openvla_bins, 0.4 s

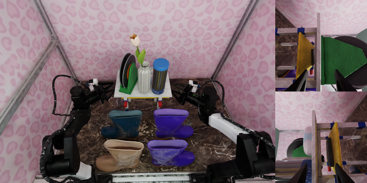R 200 -16 802, -77 -46 44, 2 67 74, 51. L -139 -22 791, 80 -47 36, -2 -63 -77, 51. Camera 892, -2 -64 -77

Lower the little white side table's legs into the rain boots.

115 119 136 127 128 126 143 142 121 135 128 128 128 144
